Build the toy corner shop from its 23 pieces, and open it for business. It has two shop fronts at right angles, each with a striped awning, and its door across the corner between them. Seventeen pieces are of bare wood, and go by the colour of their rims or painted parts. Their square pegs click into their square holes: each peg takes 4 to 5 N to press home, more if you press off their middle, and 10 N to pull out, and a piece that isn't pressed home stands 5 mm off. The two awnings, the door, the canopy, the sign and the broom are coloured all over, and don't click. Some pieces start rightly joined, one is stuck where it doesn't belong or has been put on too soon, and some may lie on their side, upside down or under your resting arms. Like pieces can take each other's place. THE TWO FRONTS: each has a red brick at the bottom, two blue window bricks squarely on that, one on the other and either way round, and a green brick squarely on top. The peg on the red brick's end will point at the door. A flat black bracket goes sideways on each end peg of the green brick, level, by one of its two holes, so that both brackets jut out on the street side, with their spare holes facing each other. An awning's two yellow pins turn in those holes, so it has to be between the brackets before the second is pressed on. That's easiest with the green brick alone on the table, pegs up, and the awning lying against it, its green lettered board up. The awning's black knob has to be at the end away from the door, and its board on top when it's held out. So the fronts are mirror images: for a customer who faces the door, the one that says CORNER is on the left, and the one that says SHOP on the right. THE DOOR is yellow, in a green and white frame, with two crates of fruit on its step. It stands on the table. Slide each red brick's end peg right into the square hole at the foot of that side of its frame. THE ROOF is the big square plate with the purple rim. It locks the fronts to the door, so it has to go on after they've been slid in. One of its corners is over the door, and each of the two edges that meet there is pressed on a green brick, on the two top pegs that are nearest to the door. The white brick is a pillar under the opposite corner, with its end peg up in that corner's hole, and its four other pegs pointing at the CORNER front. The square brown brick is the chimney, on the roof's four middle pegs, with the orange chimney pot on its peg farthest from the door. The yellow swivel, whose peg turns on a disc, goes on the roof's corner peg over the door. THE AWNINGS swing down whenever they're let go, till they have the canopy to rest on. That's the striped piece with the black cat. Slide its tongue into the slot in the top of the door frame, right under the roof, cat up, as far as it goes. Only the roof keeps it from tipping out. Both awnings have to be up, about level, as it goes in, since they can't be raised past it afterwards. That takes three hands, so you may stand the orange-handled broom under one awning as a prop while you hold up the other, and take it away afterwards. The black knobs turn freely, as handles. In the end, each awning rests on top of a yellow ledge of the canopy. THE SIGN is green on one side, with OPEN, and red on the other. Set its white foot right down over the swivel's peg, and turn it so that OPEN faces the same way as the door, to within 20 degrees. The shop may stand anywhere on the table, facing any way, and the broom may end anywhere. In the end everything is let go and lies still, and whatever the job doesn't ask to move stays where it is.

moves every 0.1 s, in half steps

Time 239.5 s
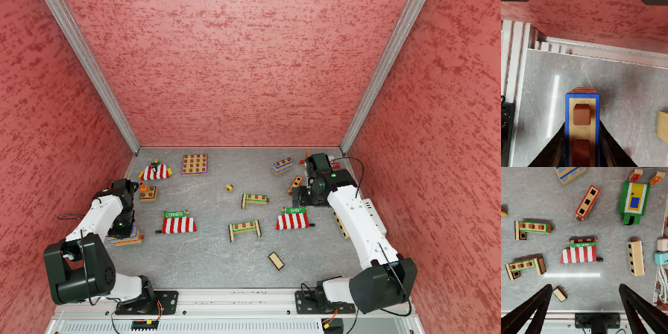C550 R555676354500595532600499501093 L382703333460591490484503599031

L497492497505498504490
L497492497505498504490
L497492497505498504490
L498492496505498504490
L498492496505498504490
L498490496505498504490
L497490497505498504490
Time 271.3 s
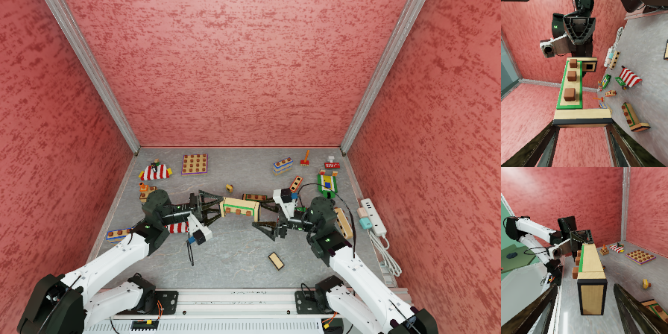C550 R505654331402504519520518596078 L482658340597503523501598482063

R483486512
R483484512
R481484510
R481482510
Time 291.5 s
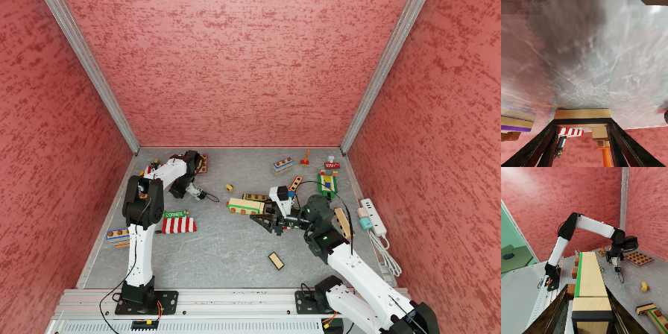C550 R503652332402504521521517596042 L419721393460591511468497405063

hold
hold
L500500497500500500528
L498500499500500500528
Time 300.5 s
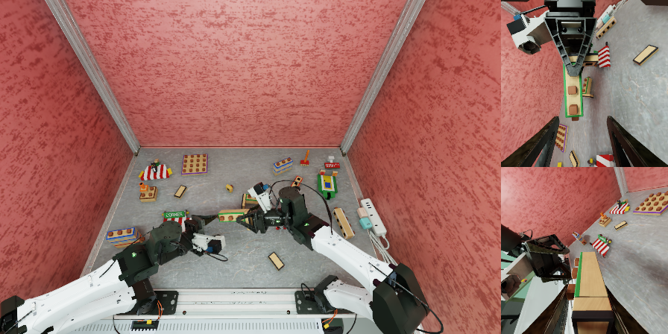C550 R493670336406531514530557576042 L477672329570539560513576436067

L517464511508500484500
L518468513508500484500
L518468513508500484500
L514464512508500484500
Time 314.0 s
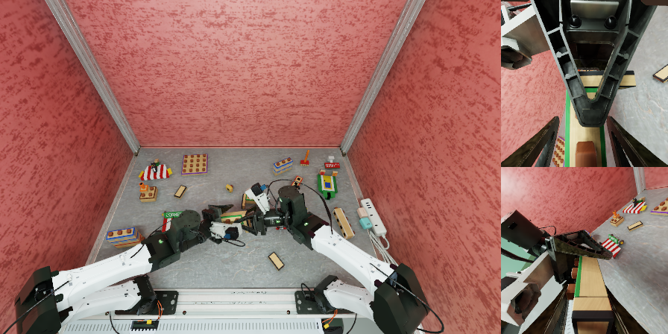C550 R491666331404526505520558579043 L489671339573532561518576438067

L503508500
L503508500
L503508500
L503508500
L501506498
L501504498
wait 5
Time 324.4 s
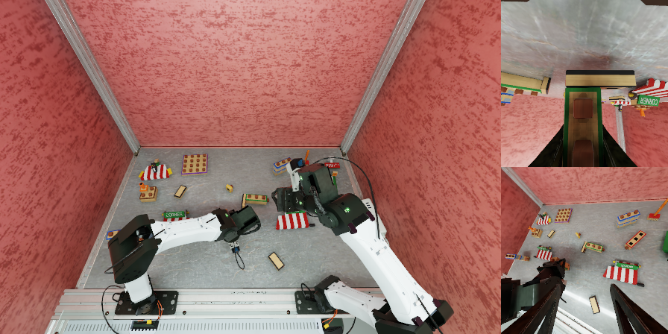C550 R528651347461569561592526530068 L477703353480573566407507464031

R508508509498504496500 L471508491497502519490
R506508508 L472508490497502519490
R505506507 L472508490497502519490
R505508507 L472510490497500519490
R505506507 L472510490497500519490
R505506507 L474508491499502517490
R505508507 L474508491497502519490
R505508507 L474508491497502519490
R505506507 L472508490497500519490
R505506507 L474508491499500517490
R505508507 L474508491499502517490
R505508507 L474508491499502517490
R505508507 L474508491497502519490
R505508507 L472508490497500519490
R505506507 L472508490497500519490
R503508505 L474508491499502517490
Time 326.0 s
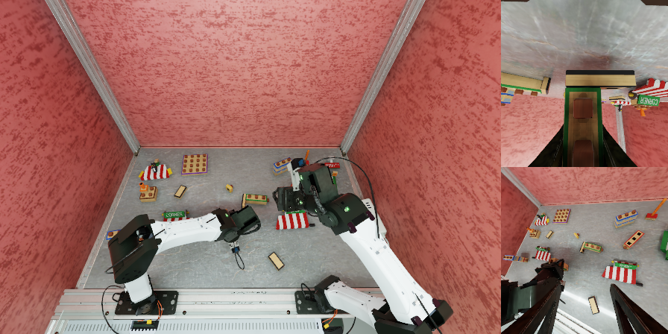C550 R528651347462570561592525529068 L477703353480573566407506464031

R502506504 L474508491497502519490
R500504503 L474508491497502519490
R500504503 L472508490497500519490
R500504503 L474508491499500517490
L474508491499502517490
L474508491497502519490
L474508491497502519490
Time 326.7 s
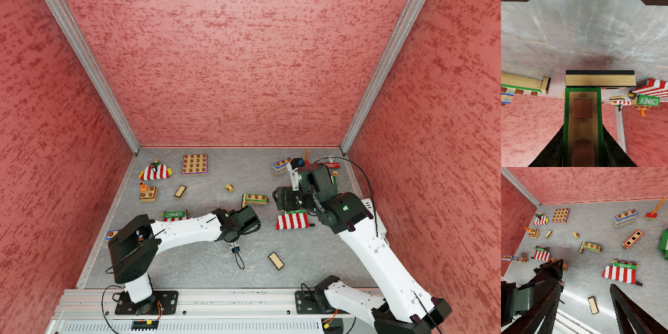C550 R528652348463570561593525528068 L477703353480573566407506464031

L472508490497500519490
L474508491499500517490
L474508491499502517490
L474508491499502517490
L474508491497502519490
L471508491497500519490
L472508490497500519490
L474508491497502519490
L474508491499502517490
L474508491499502517490
L474508491497500519490
L471508491497500519490
L472508490497502519490
L474508491499502517490
L474508491499502517490
L474508491499502517490
L472508490497500519490
L471508488497500519490
L472508490497500519490
L474508491499502517490
L474508491499502517490
L474508491497502519490
L472508490497500519490
L471508491497500519490
L474508491499502517490
L474508491499502517490
L474508491499502517490
L472508490497500519490
L469508490497500519490
L472508490497500519490
L474508491499502517490
L474508491499502517490
L474508491499502517490
L471508491497500519490
L469508490497500519490
L474508491499500517490
L475508490499502517490
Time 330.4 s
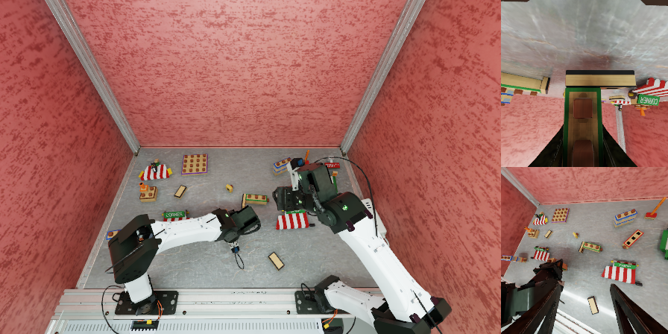C550 R529652348463570561593524528068 L477703353480572566407506464031

L475508490499502517490
L476508491497502516490
L478506492497500516490
L478506492498500514490
L478506492498500514490
L478506492498500514490
L478506492498500514490
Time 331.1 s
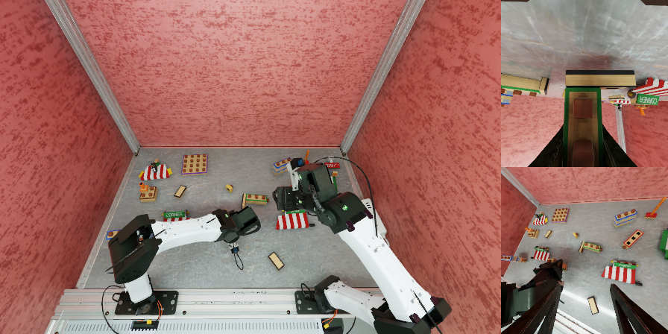C550 R529652348463570561593524528068 L477703353479572566407505465031

L478506492498500514490
L481506492497500513490
L484506494497500510490
L490506497498500506490
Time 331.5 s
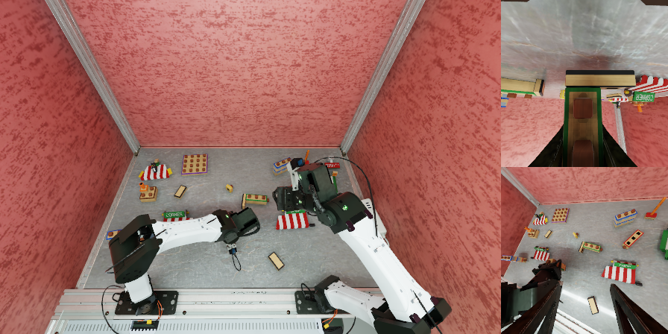C550 R529652348463570561593524528068 L475704352476572566406501465031

L494504498
L494504498
L494502498
L496502499
L496502499
L496502499
L496502499
L496502499
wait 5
L499508502
L499514504
L501516506
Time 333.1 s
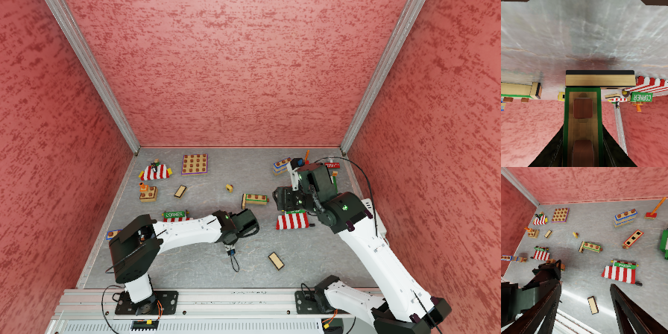C550 R529652348463570561593524528068 L474705351474572565406498465031

L505516507
L508516506
L508516506
L508514506
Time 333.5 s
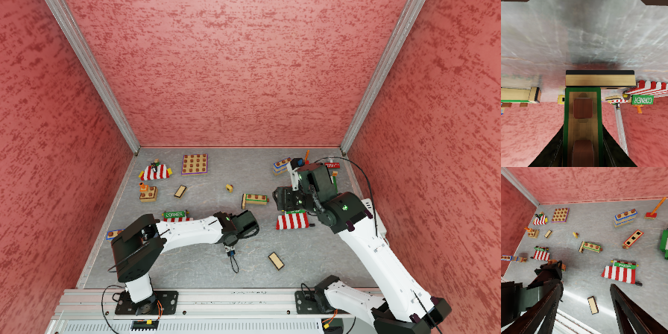C550 R529652348463570561593524528068 L474708351474572565406497465031

L508514506
L508512506
L508508506
L508506506
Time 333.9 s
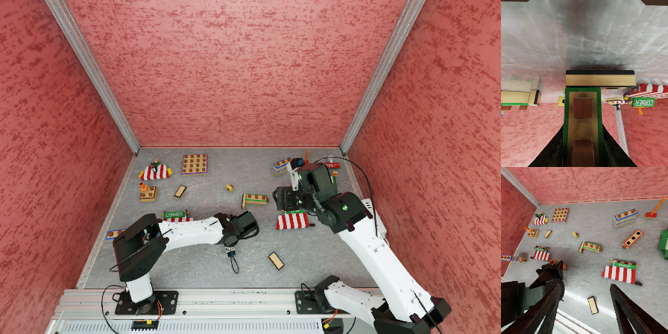C550 R529652348463570561593524528068 L474709351474572565406498465031

L506502505
L506502505
L506502505
L506502505
L506502505
L506502505
L506502505
L505502504
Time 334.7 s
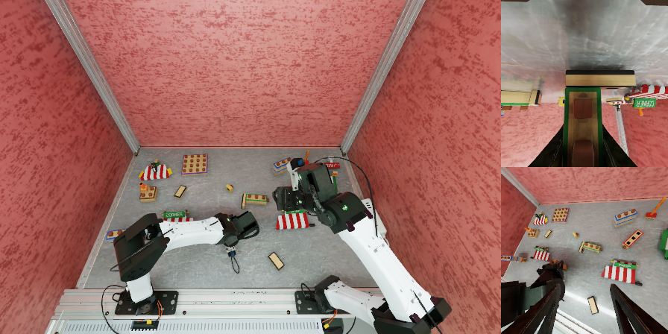C550 R529652348463570561593524528068 L474709352475572565406498465031

L503500503
hold
hold
hold
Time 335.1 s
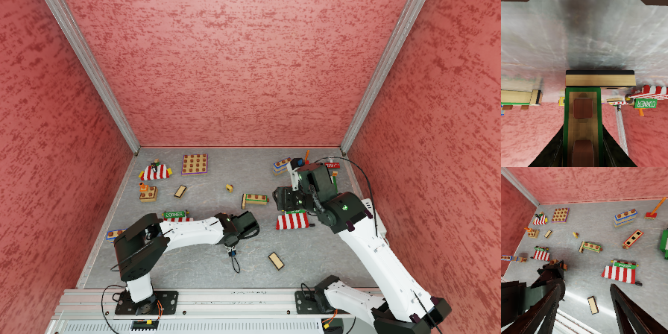C550 R529652348463570561593524528068 L475709352475571565406499465031

L500500503503498500528
L502500501503498500528
L500500500501500498520
hold
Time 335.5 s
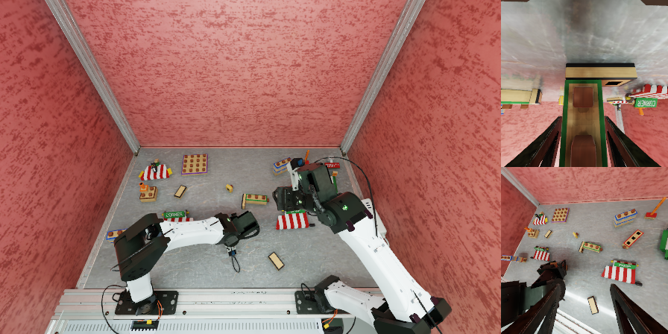C550 R529652348463570561593524528068 L474709352475571566406499465057

hold
hold
L507482480
L514462462
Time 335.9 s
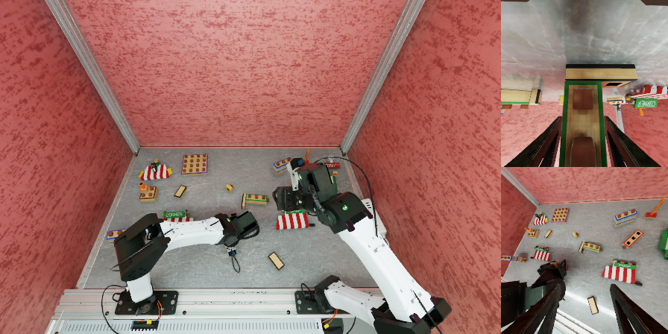C550 R529652348463570561593524528068 L474709352474571566406499465058

L520458439502496501500
L531456422504492501500
L520464439506490499500
L510460435507490504508
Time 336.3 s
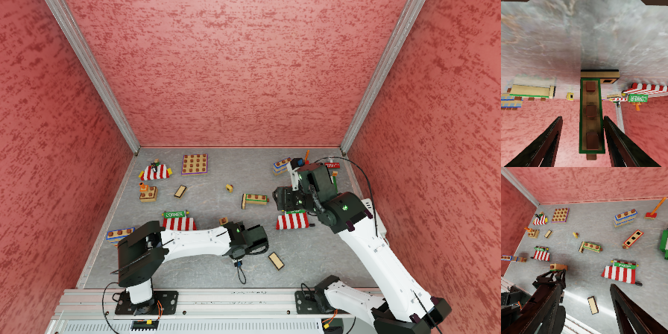C550 R529652348463570561593524528068 L481704341476570568406500467059

L506454427512492507508
L503436443514496509505
L498424459512500507500
L482446490508498506500
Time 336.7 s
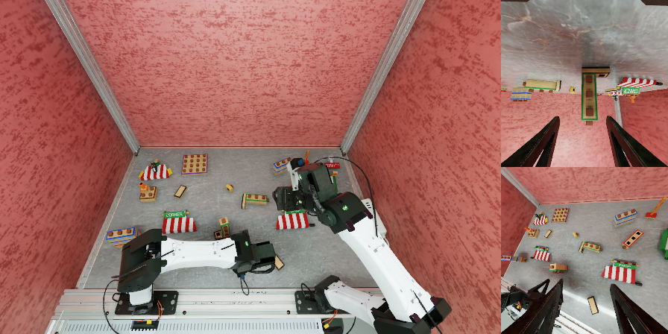C550 R529652348463570561593524528068 L484697332476566571405499468065

L474466509506494505500
L478480513503496503500
L482484516
L483486514
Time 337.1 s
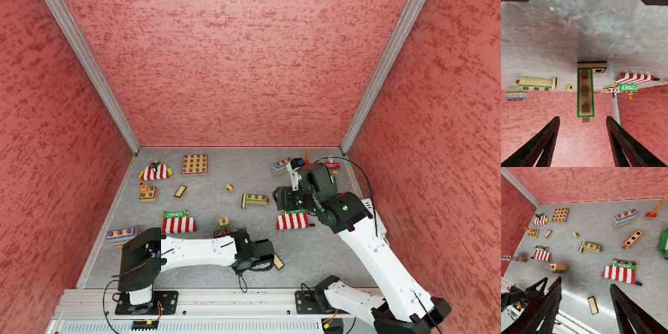C550 R529652348463570561593524528068 L482696334473565571406497466065

L488486508
L493484505
L495482503
L495482503
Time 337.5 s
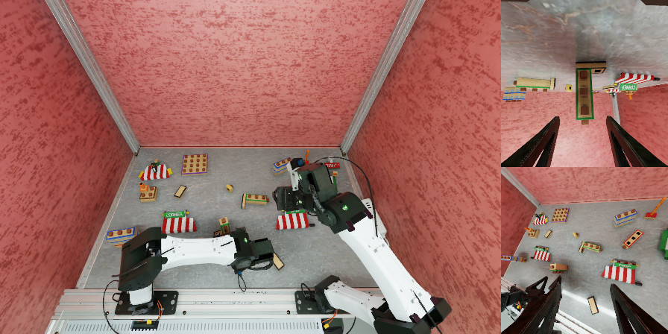C550 R529652348463570561593524528068 L482697334472564571406497466065

L493482502
L493480502
L493480502
L493480502
L493480502
L493480502
L493480502
L493480502
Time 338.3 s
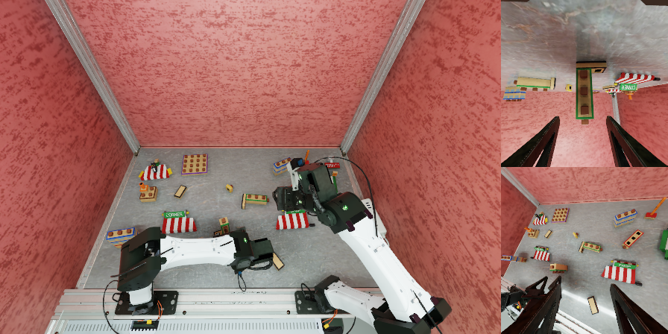C550 R529652348463570561593524528068 L482696334473564572406498466065

L495482503
L494490501
L494498501
L496500499
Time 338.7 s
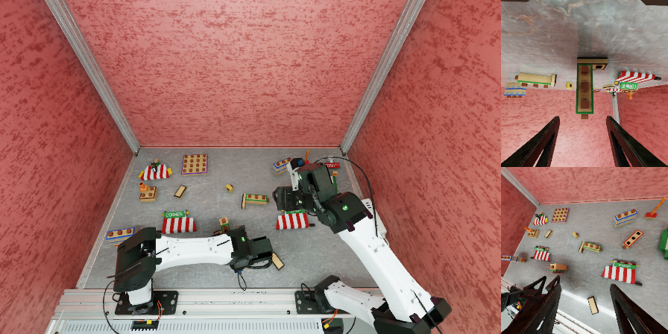C550 R529652348463570561593524528068 L482695335474564572406500466065

L496500499
L496500499
L496500499
L496500499
L496500499
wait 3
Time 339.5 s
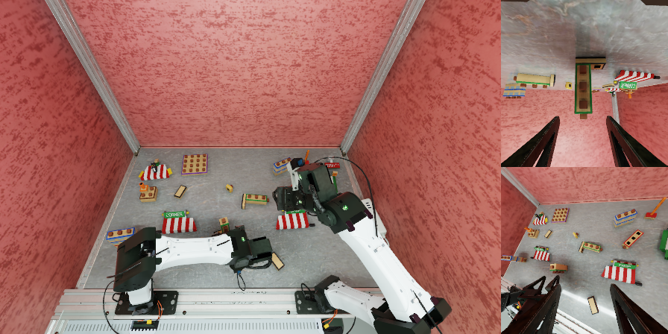C550 R529652348463570561593524528068 L481695334473564572406499466065

hold
hold
L497518510
L492536519
L490550528501498498500
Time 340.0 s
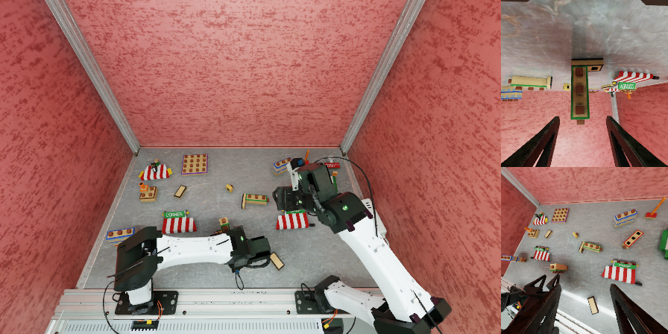C550 R529652348463570561593524528068 L479697336471564571406496465065

L497552529
L509538523504500493500
L513534522502502494500
L511534522
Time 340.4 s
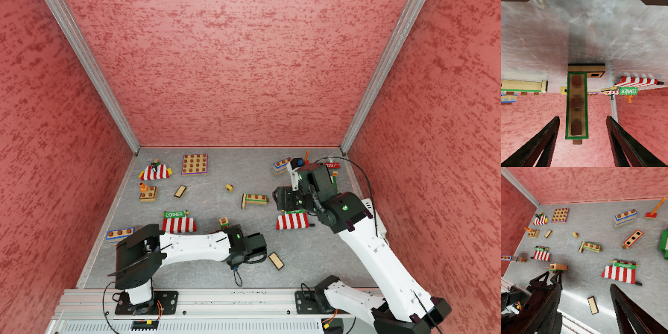C550 R529652348463570561593524528068 L477702339472564571407498464065

L509532518
L506532518
L507528516
L504530517
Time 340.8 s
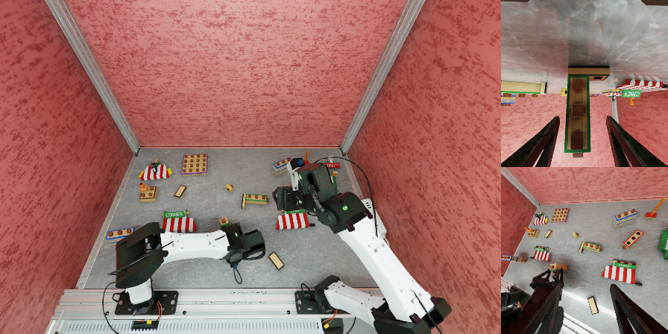C550 R529652348463570561593524528068 L477704341472564572406499465065

L504526514
L505526512
L507528514
L504530514
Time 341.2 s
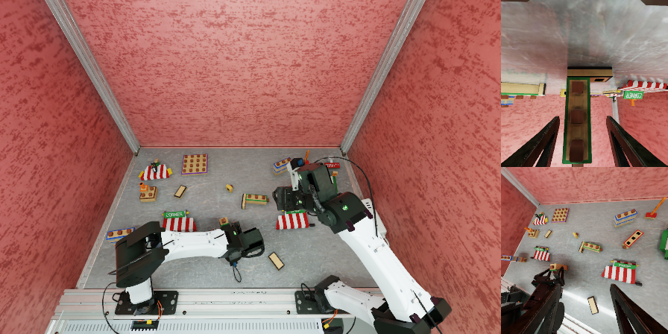C550 R529652348463570561593524528068 L476705343472564572406499465065

L504528511
L506524508
L509520505
L507520504
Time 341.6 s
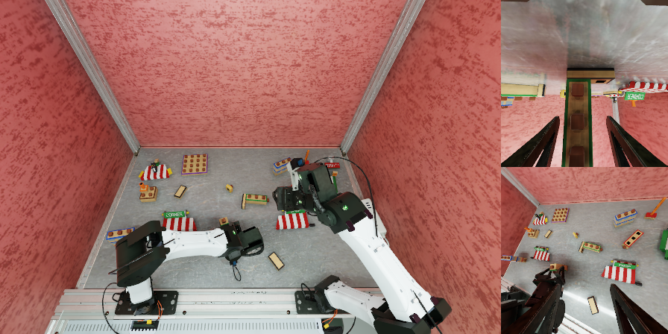C550 R529652348463570561593524528068 L476706344473564572406499465065

L506520502
L506520502
L506520502
L506520502
L506520502
L504516501
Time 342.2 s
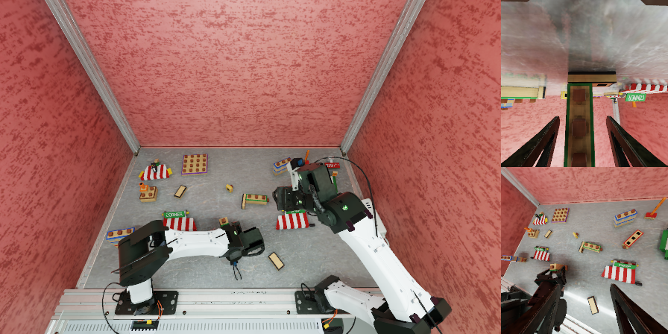C550 R529652348463570561593524528068 L476708344472564572406499465065

L502510501
hold
hold
hold
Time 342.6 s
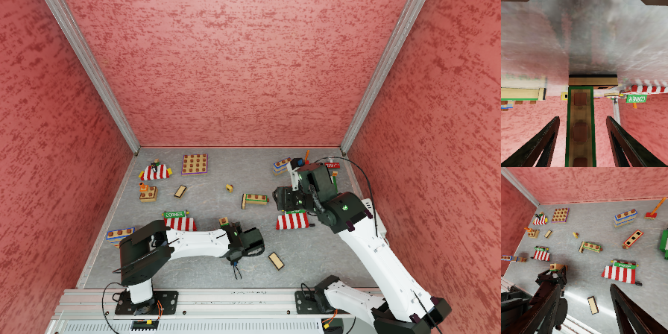C550 R529652348463570561593524528068 L477708344473564572406499465065

hold
L500500500500500500460
L500500500500498500460
L500500500500498500471
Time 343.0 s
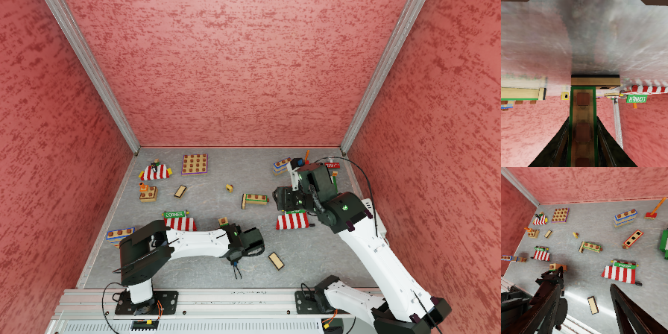C550 R529652348463570561593524528068 L477708344473564572406499465031

L500500500500500500487
L500500500500500500488
L500500500500500500488
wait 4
L500468500
L500436500
L497426503502488488490
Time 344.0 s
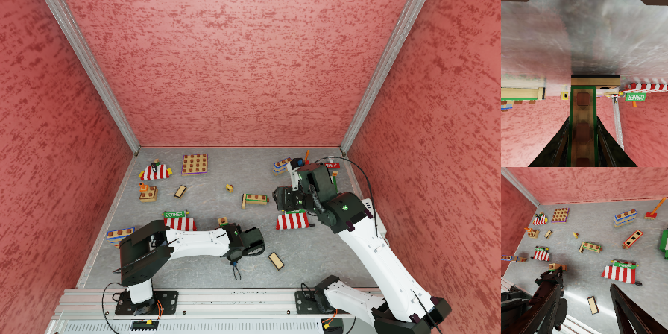C550 R529652348463570561593524528068 L477707344472564572406497465031

L498422509508476475490
L491438511511466465490
L488454508512460461490
L486466507512458458490
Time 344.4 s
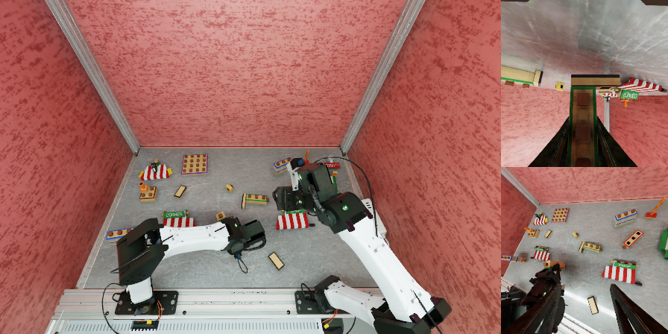C550 R529652348463570561593524528068 L475701347469564570413510452031

L491470508513458456490
L494474508514456455490
L495474509516456453490
L498478509516456453490
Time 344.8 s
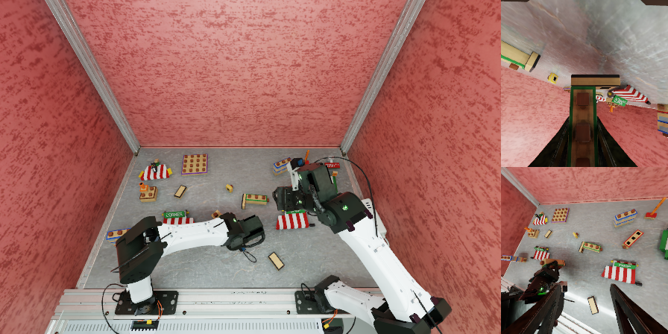C550 R529652348463570561593524528068 L473700348466565568427528437031

L497482510516456453490
L497484510517454454490
L497484510517454454490
L499486510517454454490
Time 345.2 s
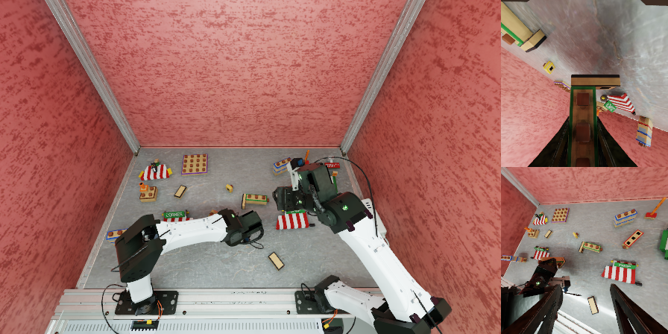C550 R529652348463570561593524528068 L471699350464566566448545427031

L497490510516454456490
L497494510517454457490
L497496510516454459490
L499496510516454459490
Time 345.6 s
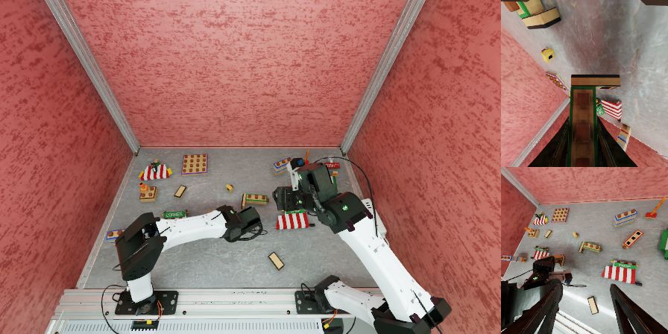C550 R529652348463570561593524528068 L470699352462567564473558423031

L499494510517454457490
L498494512519454459490
L498494512519454459490
L498494512520452460490
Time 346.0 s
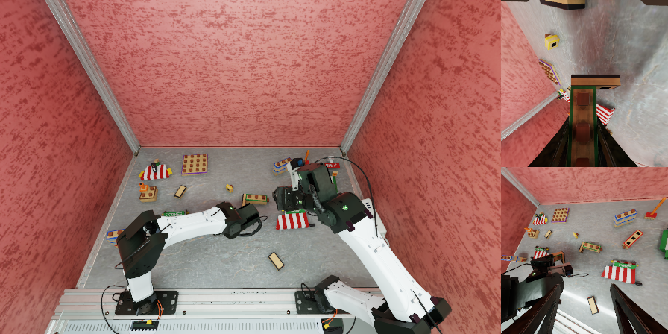C550 R529652348463570561593524528068 L468700354460568561500567425031

L498494512520452460490
L498494512520452460490
L498494512520452460490
L498494512520452460490
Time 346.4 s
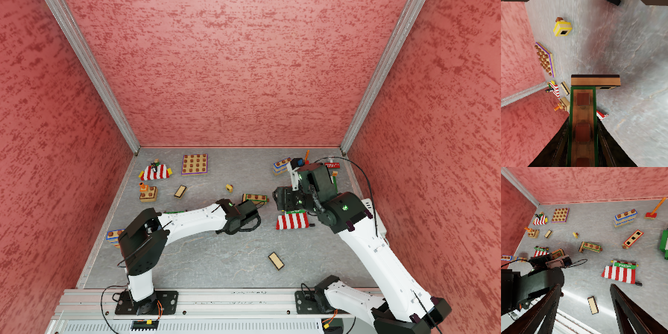C550 R529652348463570561593524528068 L466701355458569558527571435031

L498496512522452461490
L497496510522452461490
L497496510521452463490
L498494512522452461490
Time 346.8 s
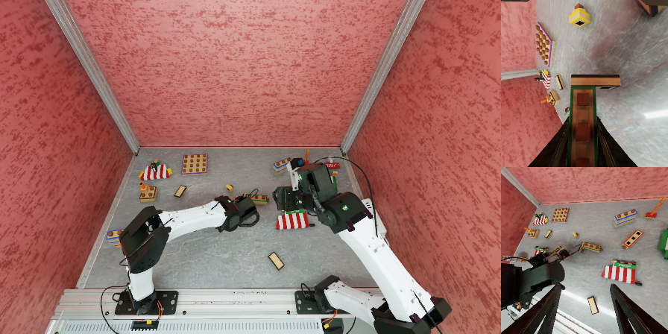C550 R529652348463570561593524528068 L464702357456570556551571450031

L497494513524452462490
L497496513522452464490
L497496513524450465490
L497496513524450465490
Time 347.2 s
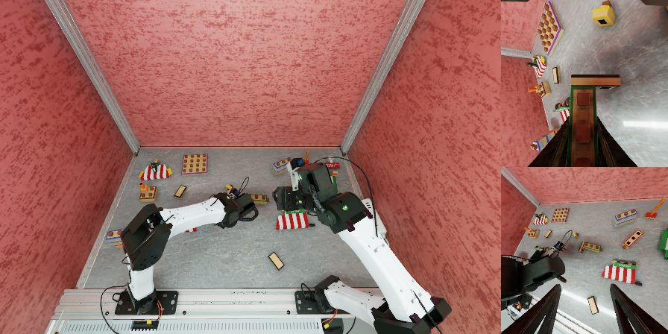C550 R529652348463570561593524528068 L463703359454571553570566471031

L497496510524450465490
L495496509524452465490
L494496511524452465490
L494496511525450466490
